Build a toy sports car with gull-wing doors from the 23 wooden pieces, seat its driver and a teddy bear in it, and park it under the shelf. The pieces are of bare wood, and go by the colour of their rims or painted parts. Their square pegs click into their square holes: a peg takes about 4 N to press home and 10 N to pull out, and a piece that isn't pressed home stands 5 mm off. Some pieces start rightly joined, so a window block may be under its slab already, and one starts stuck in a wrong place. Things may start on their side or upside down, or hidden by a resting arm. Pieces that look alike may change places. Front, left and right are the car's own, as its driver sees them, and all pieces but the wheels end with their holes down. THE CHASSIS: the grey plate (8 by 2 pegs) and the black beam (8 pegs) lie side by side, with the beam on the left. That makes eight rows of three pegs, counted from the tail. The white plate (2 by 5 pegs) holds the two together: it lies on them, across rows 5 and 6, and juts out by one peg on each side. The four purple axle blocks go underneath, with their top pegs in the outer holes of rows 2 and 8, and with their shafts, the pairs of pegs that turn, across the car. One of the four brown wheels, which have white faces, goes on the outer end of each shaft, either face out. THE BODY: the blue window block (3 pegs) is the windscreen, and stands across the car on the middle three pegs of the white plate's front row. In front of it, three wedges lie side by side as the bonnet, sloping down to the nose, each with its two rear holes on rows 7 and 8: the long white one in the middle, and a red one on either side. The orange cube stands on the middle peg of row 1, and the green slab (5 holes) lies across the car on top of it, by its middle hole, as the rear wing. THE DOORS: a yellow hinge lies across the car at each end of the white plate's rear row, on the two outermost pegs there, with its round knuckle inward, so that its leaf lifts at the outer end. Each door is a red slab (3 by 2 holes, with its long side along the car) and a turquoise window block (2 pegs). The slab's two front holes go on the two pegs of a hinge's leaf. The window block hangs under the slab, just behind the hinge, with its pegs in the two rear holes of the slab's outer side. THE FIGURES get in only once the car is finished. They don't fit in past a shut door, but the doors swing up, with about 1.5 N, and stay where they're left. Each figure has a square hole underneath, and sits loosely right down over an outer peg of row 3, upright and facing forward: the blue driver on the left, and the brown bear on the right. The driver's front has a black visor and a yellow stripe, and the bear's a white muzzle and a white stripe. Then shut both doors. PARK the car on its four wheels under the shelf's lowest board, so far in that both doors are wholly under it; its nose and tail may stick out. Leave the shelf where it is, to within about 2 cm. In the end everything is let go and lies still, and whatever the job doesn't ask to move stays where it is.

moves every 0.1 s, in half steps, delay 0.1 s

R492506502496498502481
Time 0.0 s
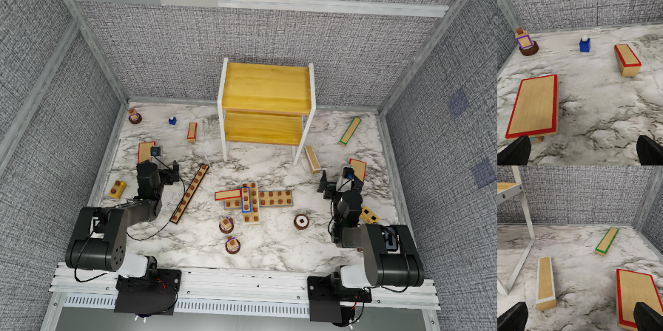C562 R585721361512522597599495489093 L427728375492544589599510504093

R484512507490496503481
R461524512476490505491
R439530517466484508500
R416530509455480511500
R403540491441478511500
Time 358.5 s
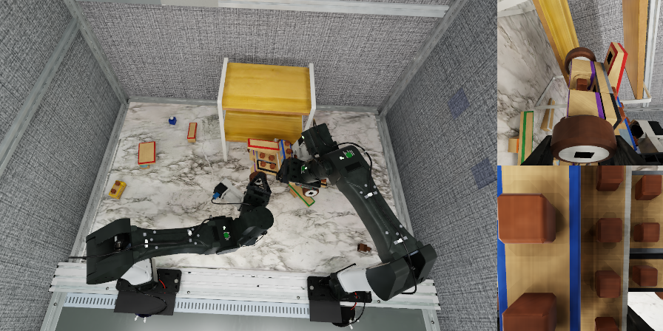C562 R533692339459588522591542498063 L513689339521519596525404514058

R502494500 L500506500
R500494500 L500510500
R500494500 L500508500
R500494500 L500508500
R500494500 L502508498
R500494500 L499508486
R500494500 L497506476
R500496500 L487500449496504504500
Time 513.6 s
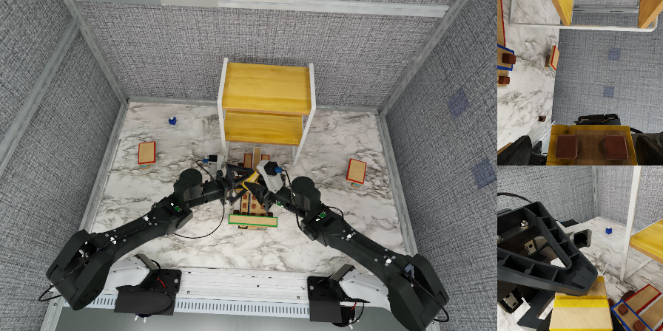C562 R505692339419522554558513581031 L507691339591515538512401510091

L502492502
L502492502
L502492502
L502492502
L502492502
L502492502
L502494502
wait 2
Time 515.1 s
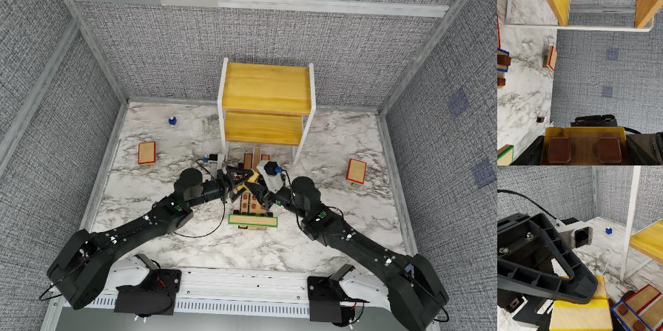C562 R505691339419522554558513581031 L507690339592514538511401509063

L500500498500500500460
L500500500500500500460
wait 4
R500500500500500500516
R500500500500500500516
R500500500500500500515
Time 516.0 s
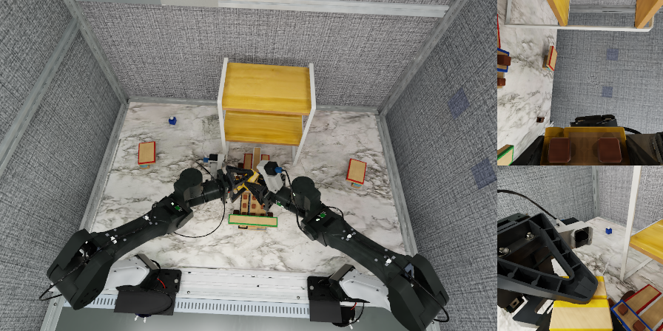C562 R505691339419522554558513581039 L507690339592514538511401509063

R500500498
R500500500
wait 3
R508494494
R517488489
R543470474
R566460464
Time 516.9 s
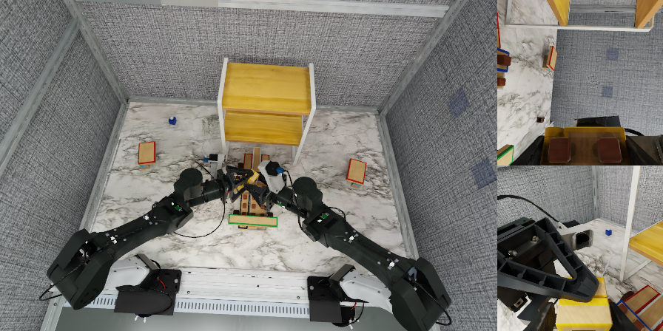C562 R506689338419520555558513580046 L507690339592514538511401509063

R598456489489510489500 L507502510502496506490
R613462516479518479500 L515504519503492512490
R625472543465528474500 L530510538508480530490
R629480547456530472500 L541522554511472547490
R629520547444536473500 L541540562516462571490
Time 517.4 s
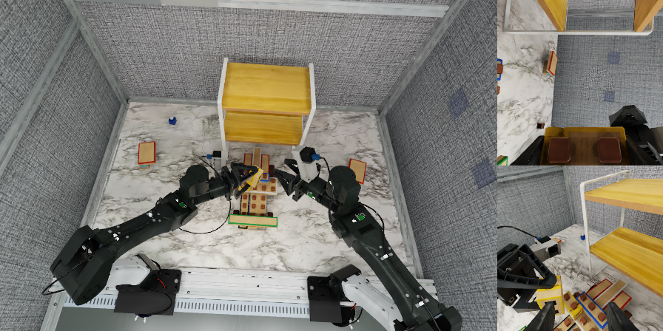C562 R529672343431524568571512569046 L512688342589517542515401507063

R627554553434542474500 L534560564521456589490
R625590553427546476500 L515580553526458605490
R629602553425552476500 L496594542528460615490
R633608547429556476500 L479598527533464620490
R635606543433556476500 L469594518537470622490
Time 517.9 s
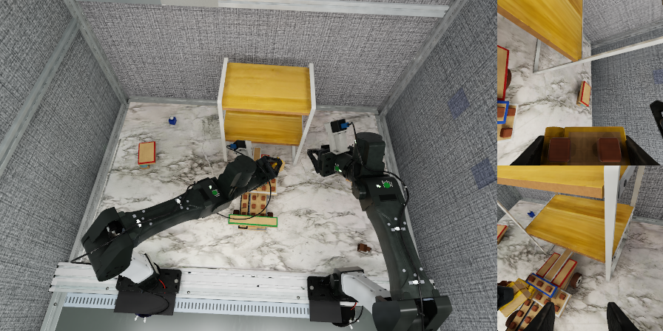C562 R556678357460557571591520536046 L526692351564544563558418498063

R638606536437556475500 L462584506541476622490
R640604532439554477500 L458572500543480622490
R638606528443550479500 L458562494542484616490
R634606529445546481500 L461554490542486608490
R626612529451540487500 L458560494530488580490
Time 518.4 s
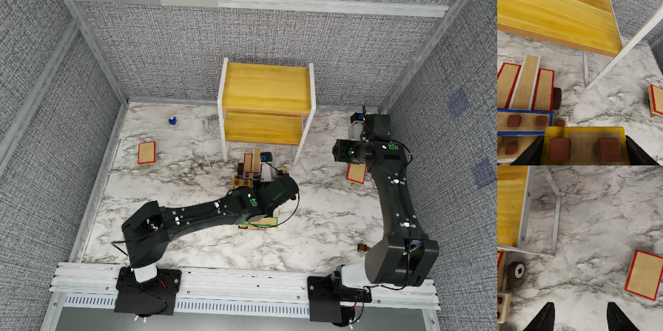C562 R582697368491584553599513497046 L529705349525555580595470491063

R620616533457536488500 L456566500519490553490
R606614526464530492500 L458552506512492533490
R594608525468524494500 L460544508507492524490
R573588518476518495500 L470534508505494518490
R559572513480514497500 L472528506503494516490
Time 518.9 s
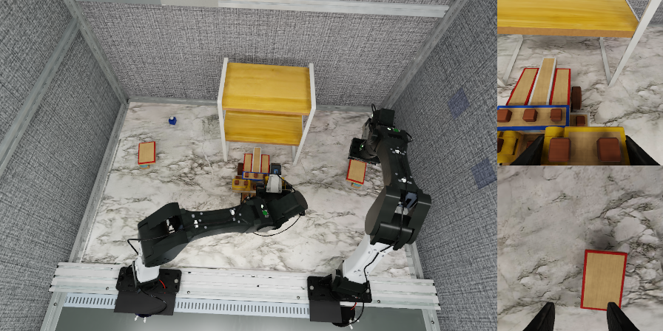C562 R604719375505595532597504474046 L527712347512551585599493490063

R540548504486510499500 L472526504501496516490
R528532502490508499500 L472526504501496516490
R516522499492506498500 L472528504501496518490
R510516499494504500500 L470528504501496518490
R506516498494502500500 L470528502501496518490
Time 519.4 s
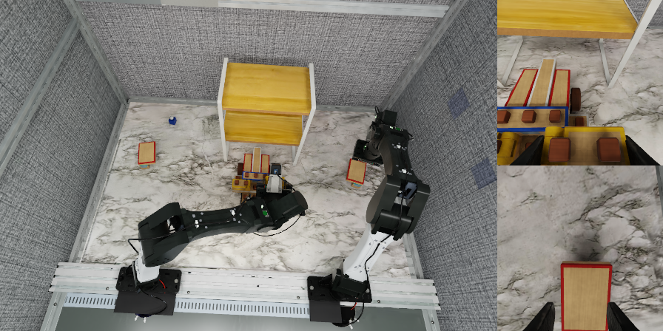C562 R610725377507596526595501470046 L528712348512550586599492490063

R506516498494502500500 L470528502501496518490
R506518498494502500500 L470528502501494518490
R506518498494502500500 L470526504501494516490
R506518496494502500500 L470526504499496516490
R506518496492502500500 L472528502499496516490
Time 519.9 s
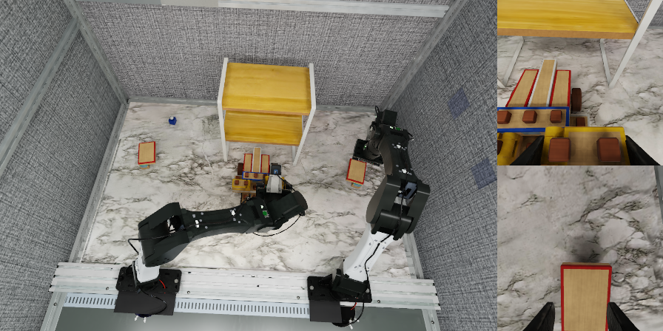C562 R610725377508596527595501469046 L527712348512550586599493490063

R506518494492502500500 L472528502499496516490
R504518494492502500500 L472528502499496516490
R506518494492502500500 L472528502499496516490
R506518494492502500500 L472528502499496516490
R506518494492502500500 L472528502499496516490
R504518494492502500500 L474524501499496516490
R504518494492502500500 L480518503501496512490
R504516494492502500500 L486510503500498508490
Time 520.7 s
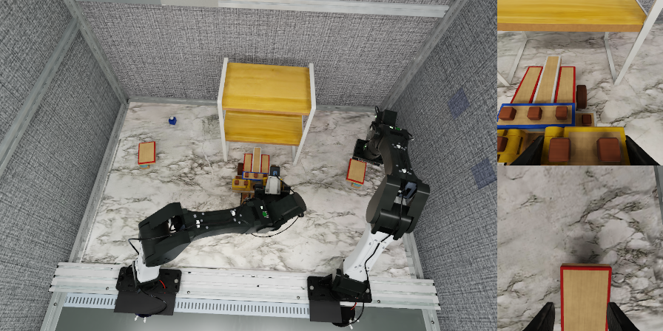C562 R610726377508596527595501469046 L526714347509550586600496491063

R504512494494502500500 L488506505500498506490
R504512494494502500500 L490504505
R504512494494502500500 L492502504
R504512494494502502500 L490502505
R504512494494502502500 L490502505
R504512494494502502500 L490502505
R502512494494502502500 L492502504
R500512494494502502500 L492502504
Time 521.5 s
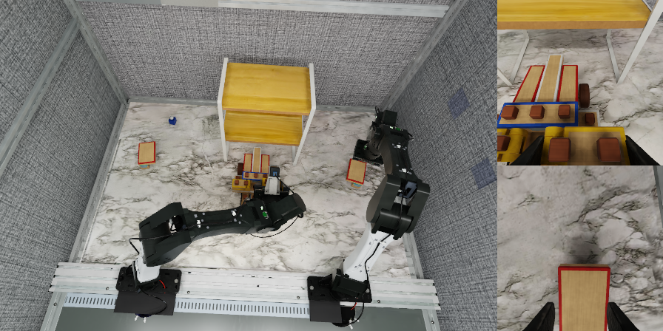C562 R611726377508596526595501469046 L525715348508551586600498491063

R500510494494502500500 L492502502
R500508494 L494502502
R500508494 L494502502
R500508496 L494516504
R500508496 L497542512498498502490
R498508496 L497554516
R498506496 L499542514
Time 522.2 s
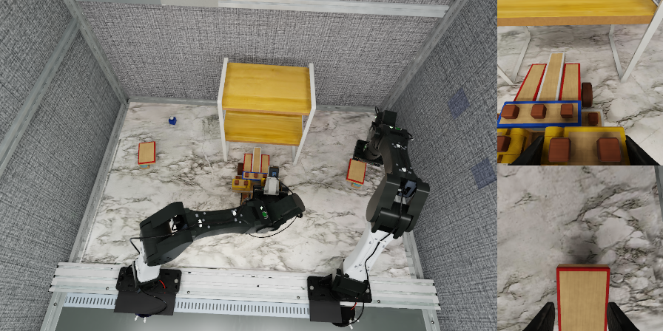C562 R611727377508596525595500468046 L524718348507551586600500492063

R498504496 L502518508
R498504496 L508498504502500494490
R498504496 L508498502
R498504496 L506498502
R498504496 L506500502
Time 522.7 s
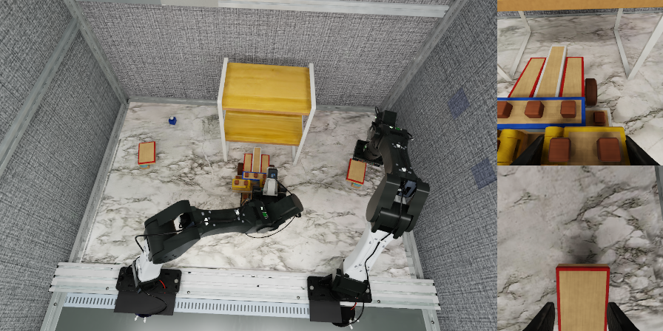C562 R611727377508597525595500468046 L523722350505551586600501493063

R500504498 L506500502
L506500500
L504498502
L504498502
L506498502
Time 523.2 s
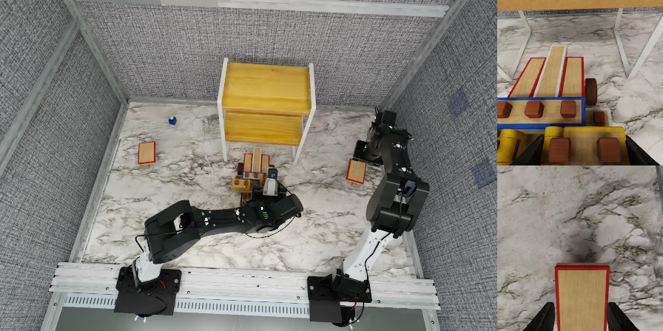C562 R611727377508597524595500468046 L523722350505551586600501493063

L504498500
L504498502
L504498502
L506498502
L506498500
L504498500
L504498502
L504498502
L506498500
L504498500
L504498500
L504498502
L504498502
L504498502
L504498502
L504498502
L504500500
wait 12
L502504500
L504508500
L504510500
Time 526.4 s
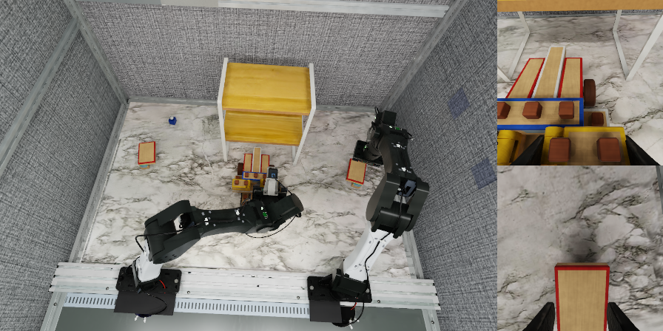C562 R611727377508597524595500468046 L524722350506551586600500493063

L502510500498500500490
L502510500
L500508500
L500508500498498500490
L500508500
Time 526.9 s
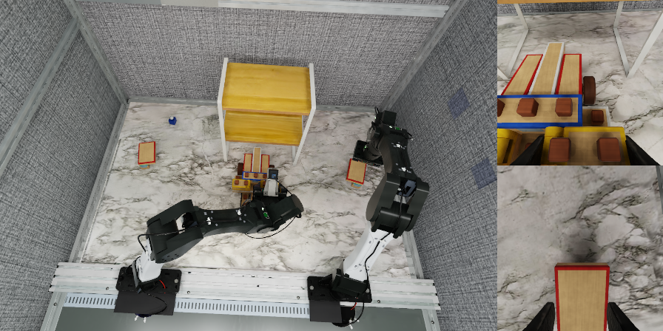C562 R611727377508597524595500468046 L524724350506551586600500493063

L500512500
L500514500
L500514500
L500514500
L500514498
L500514500
L500500500500500500490
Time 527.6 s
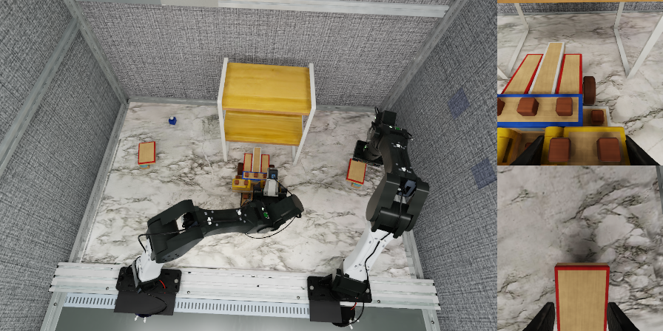C562 R611727377508597524595500468046 L524724350506551586600499494063

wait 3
L496526494494502504490
L491552488487504511490
L487568483483506515490
L481586477477508519490
L474602471471508526490
L468618464466510530490
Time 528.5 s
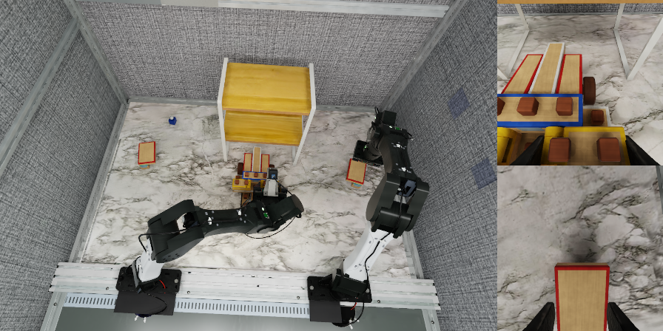C562 R611727377508597524595500468046 L524724350506550586600499494063

L462634456462512534490
L455650450456512540490
L455646450456512538490
L453638451456512538490
L455638450456514538490
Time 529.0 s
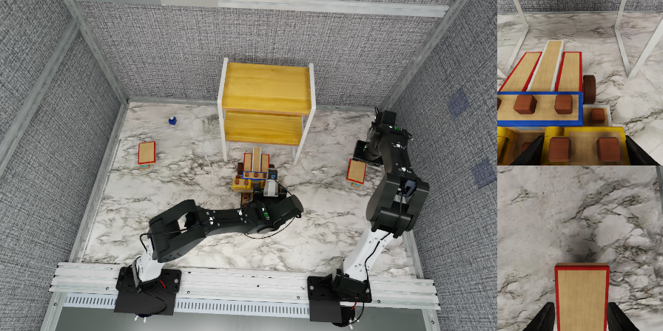C562 R611727377508597524595500468046 L524726350505551586600499495063

L455638448456514538490
L468604464468510530490
L483568477479508519490
L494518492492502506490
L506470506506498492490
L502486502502500496490
L500502496496502502490
L500502496
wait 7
R500500500500498500539 L502500498498502500516
R500500500500500500539 L502500498500500500516
R498500500500498500520 L500500500500500500514
L496494504
L496490506506496500500
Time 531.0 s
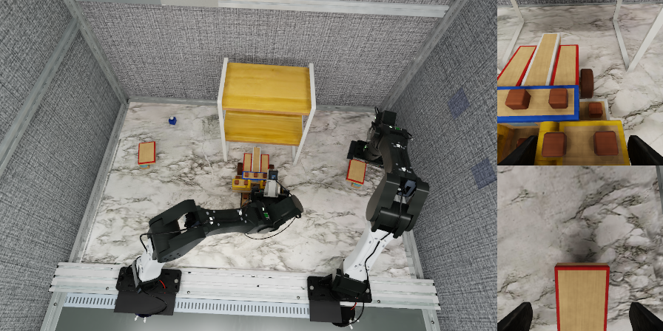C562 R611727377508597524595500468085 L525727349507554584600499493077

L496488506506496500500
L496488506508496498500
L496488508508496498500
R500494498 L496478500508496498500
R500486498 L496468494508494500500
R498478496 L494438472508494500500
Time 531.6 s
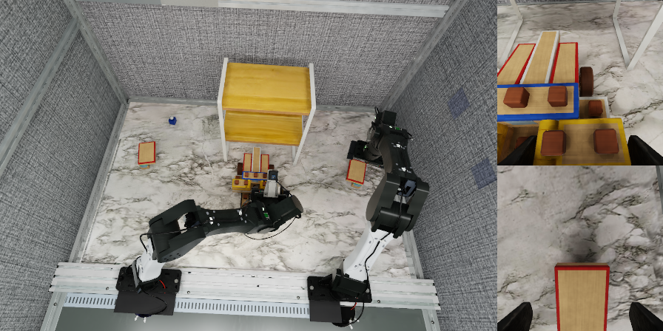C562 R611727376508597524595500468085 L525728349507555583600499492077

R498470496 L492406456510494497500
R498488496 L446384465508492500500
R500506498 L399364488508488500500
R498514498 L353378514506486504500
R498516498 L323414528501484510500
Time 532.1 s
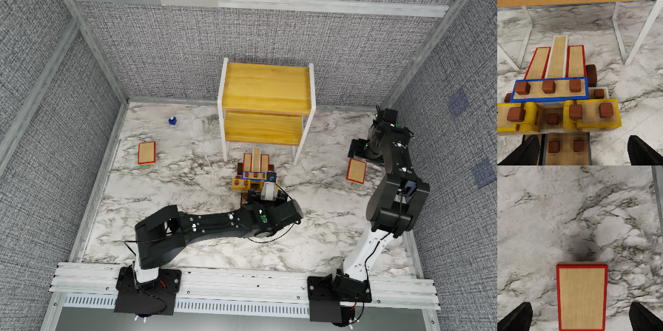C562 R611725377508597524595500468085 L518715342506557582600501492077

R498516496 L320458538493486518500
R498514494 L330482541485490523500
R498514494 L347496561477492523500
R498514494 L358500578469492524500
R498512494 L373504593463494520500
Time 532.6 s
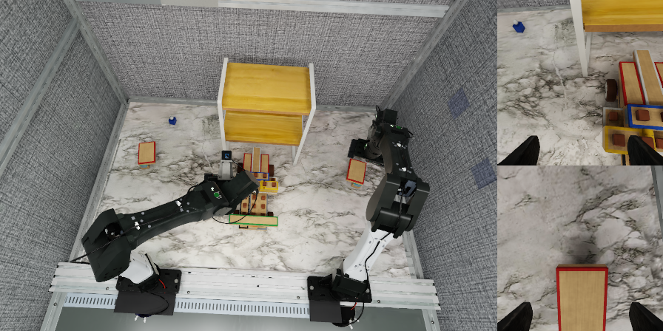C562 R611726377508597525595500468085 L483708352489566574599510505077

R498512494 L385502600461498514500
R498512494 L396508606460502508500
R498512494 L396518604460504504500
R498512494 L391524596462504500500
R498512494 L389522592466504496500
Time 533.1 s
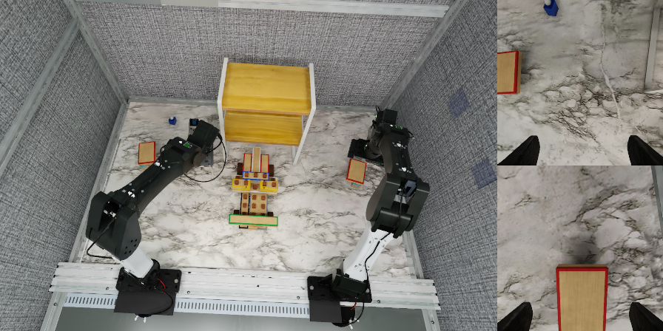C562 R611726377508597525595500468085 L456711374479583551598517512077

R498510494 L380522581469506490500
R498508496 L374524575473506487500
L367526561477504483500
L365530554481504481500
L374530539485506481500
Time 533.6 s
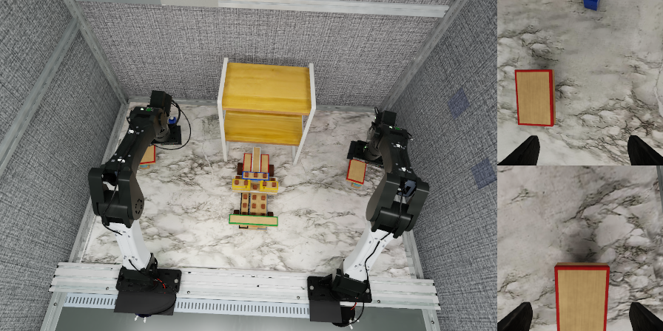C562 R611728377508597524595500468085 L427717390486594531598509516077

L382530531489506483500
L421536522493508488500
L455542519498510492500
L485536515502510498500
L501526518504510500500
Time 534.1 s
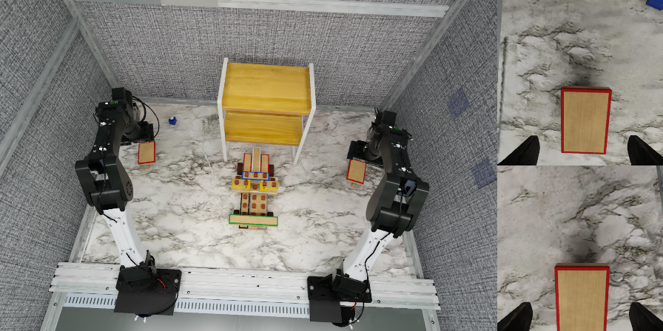C562 R611728377508597524595500468085 L406724394496597522598500518077

L499516518506506504500
L497512518506504504500
L495512516506504506500
L495512512504502506500
L495512512504502506500
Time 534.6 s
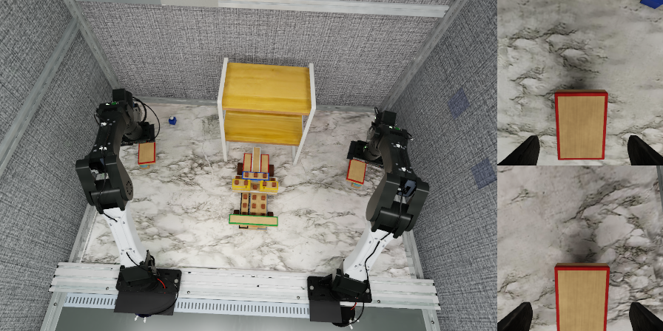C562 R611728377508597524595500468085 L407726394498597523599498516077

L493510512504502506500
L495508512504502506500
L495508512504502506500
L495510512504502506500
L495510512504502506500
L495508512504502506500
L495508512504502506500
L495510512504502506500
L495510512504502506500
L495510512504502506500
L493510510504502506500
L493508510504502506500
L495506510502502506500
L495502510504502506500
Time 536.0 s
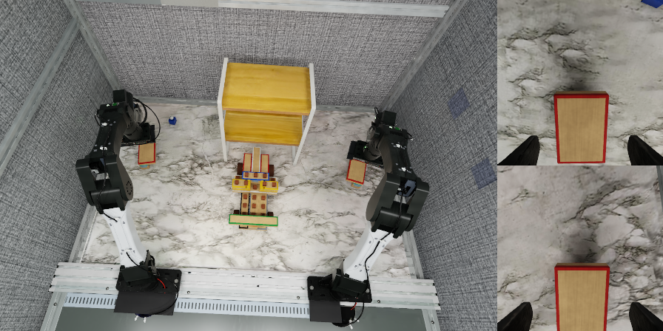C562 R611728377508597524595500468085 L407727395498597523599498516077

L495504510502502506500
L495502510502502506500
L495502510502502506500
L495502510504502506500
L495500510504502506500
L495500510504502506500
L494500508504502506500
L494500508504502506500
R502512502 L495512510504500506507
R502524504 L495524514504500506507
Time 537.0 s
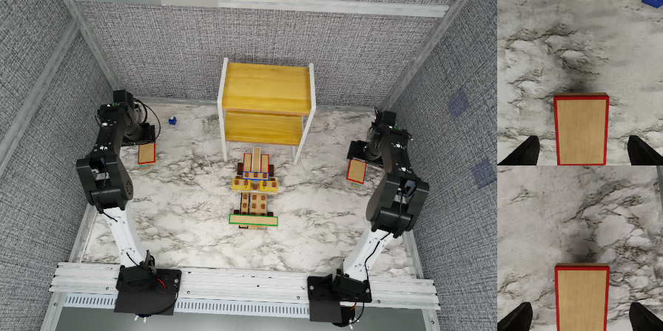C562 R611728377508597524595500468085 L407727395498597524599498515079

R504540508500502502500 L497542516504500506505
R507552512 L497552520504500506500
R507558514 L495558522
R509556514 L495556524504500506500
R509540516 L495542522506500506500
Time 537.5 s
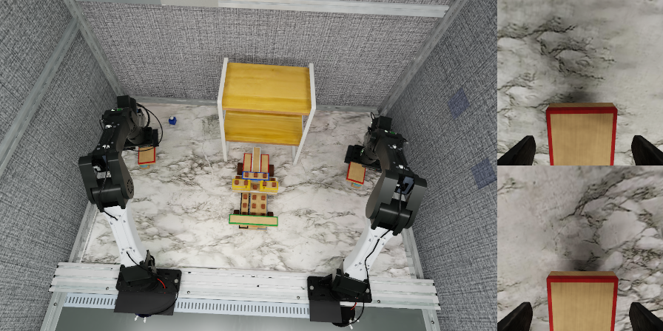C562 R611736376507597522595500468085 L407736396499597523599498515084

R509526516506502500500 L497530520506500506500
R507514514506502500500 L497516516506500506500
R507508510 L497510514506500506500
R504506508 L497508510504500504500
R504506506 L499506510
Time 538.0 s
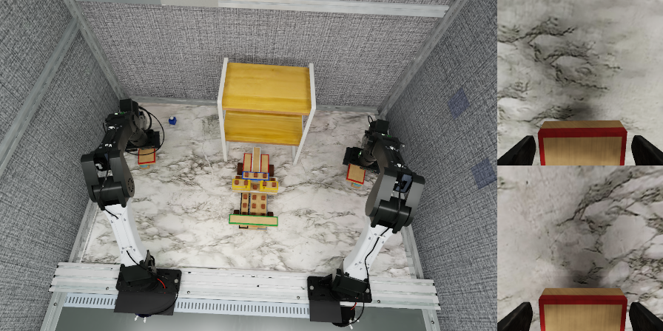C562 R612740378508597523595500468085 L407740397498597524599498515084

R504506502 L497504510
R504506502 L497504510
R504506502 L497504510
R504506502 L497504510
R504506502 L497504510
R504506502 L496502508
R504506502 L498500506
R502504502
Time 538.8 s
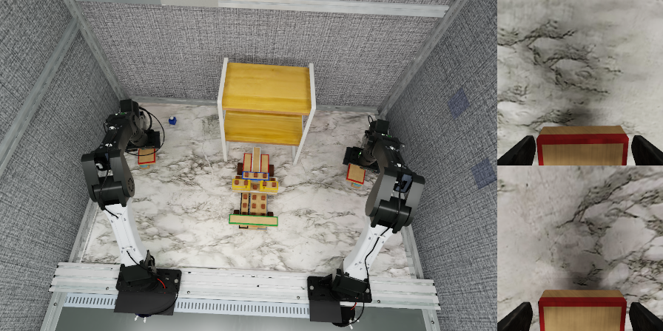C562 R612740378508597524595500468085 L407741398498597525599498515084

hold
hold
hold
R500500502500500500460 L498502500500500502460
R500500502500500500460 L498500498500500502460
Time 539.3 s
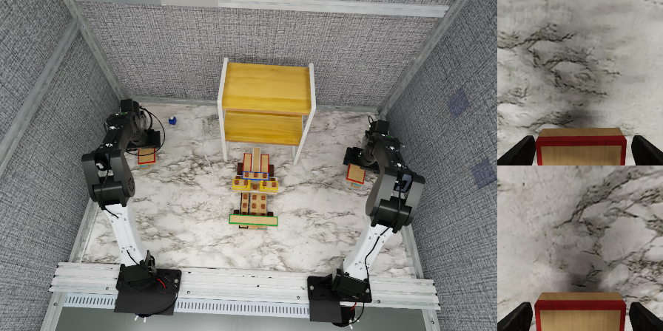C562 R612741378508597524595500468075 L407741398498597525599499515075

R500500502500500500460 L500502498500500502460
R500498502500500500460 L500502498498500500460
R500498502500500500460 L500502498498500500460
R500498502500500500460 L500502498498500500460
hold
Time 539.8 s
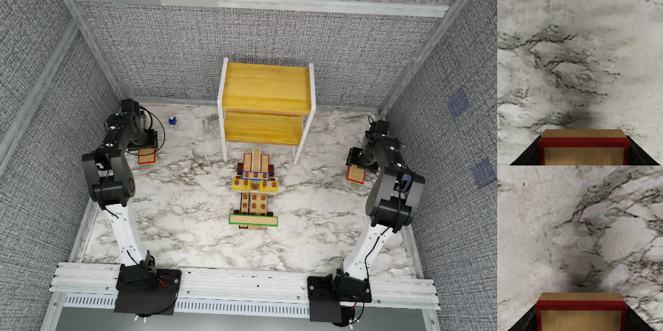C562 R612741378508597523595500468063 L407740398497597526599499515063

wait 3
R500486502
R500474500
R498438500
R496404498
R461380478502498500490
R423370452502494500490
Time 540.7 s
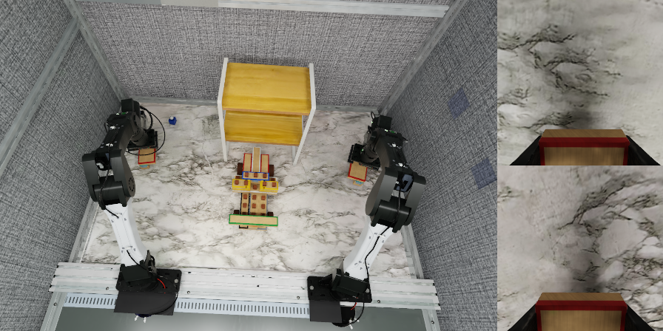C562 R612735379507597522595500468063 L407741399497597525599499515063

R389372418500492500490
R372378403502490500490
R375402385500490500490
R387424374498494498490
R389440374496494498490
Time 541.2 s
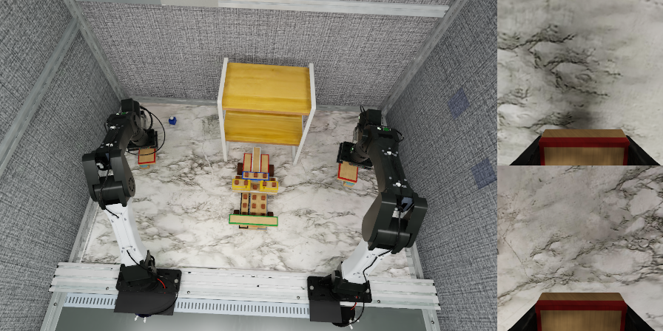C562 R591714365504597524597502476063 L407741399497597525599499515063

R387444378498492496490
R377450405498492496490
R368456425500492496490
R362468462500494496490
R359470492504496496490
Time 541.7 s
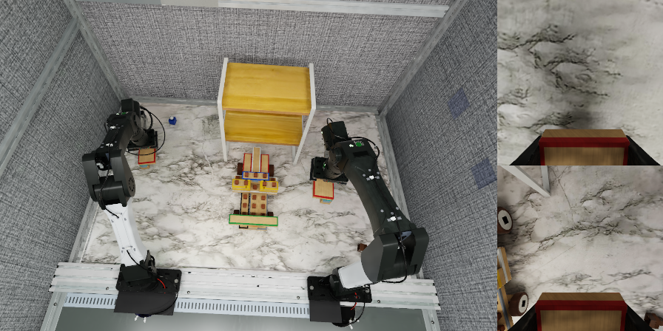C562 R562706347500598521599502488063 L407741399497597525599499515063

R358474512506500496490
R359488514506500496490
R372504501506502496490
R383510492508502496490
R431526492508506496490
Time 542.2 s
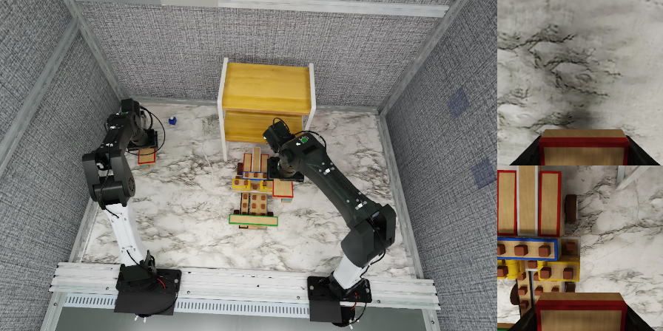C562 R530706347499598521600502497063 L407741399497597525599499515063

R470538498508508498490
R500532502510510497490
R510524505510508495490
R506502508512504497490
R505490510512504499490
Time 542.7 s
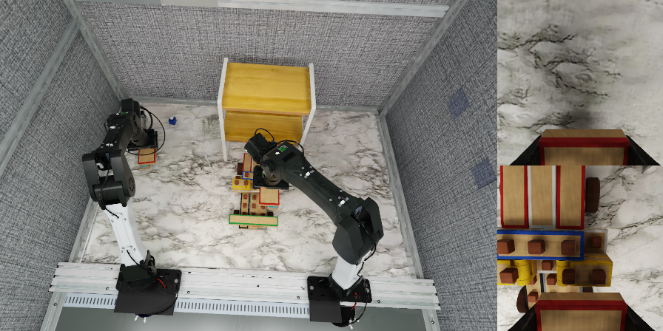C562 R523714345501598520600500496063 L407741399497597525599499515063

R506490508510502499490
R510490503508502498490
R510490501506502498490
R510490499506502496490
R510490499506502496490
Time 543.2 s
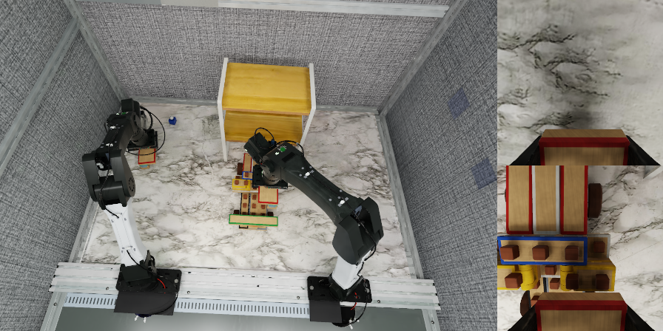C562 R522714346500598522600502495063 L407741399497597525599499515063

R510490499506502496490
R512490499506502496490
R512490501506502496490
R510490499506500498490
R510490497
R510490497
R508490500
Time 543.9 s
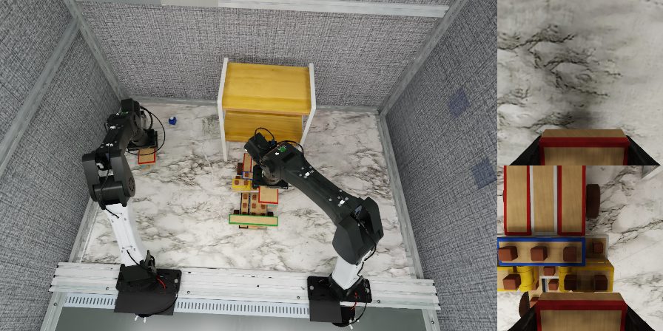C562 R522714347500598522600501495063 L407741399497597525599499515063

R508488500506500498490
R506488500506500498490
R508488500506500498490
R508488500
R508488500
R508488500
R506488500
R506488500
R504488498
